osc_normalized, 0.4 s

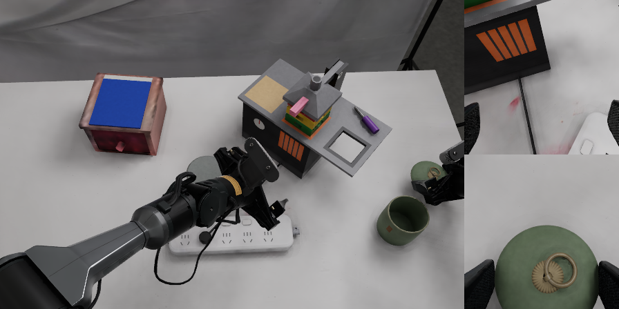R 413 -423 56, 54 30 -78, 47 -88 -1, 80. L 365 -61 139, 49 -54 -68, -82 -55 -15, 99. Camera 8 6 847, 51 -1 -86, -2 -100 0

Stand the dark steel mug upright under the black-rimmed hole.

[0.009, -0.011, -0.059, 0.008, 0.005, -0.012, 0.21, 0.079, 0.270, 0.029, 0.109, 0.094, -0.041, -1.00]
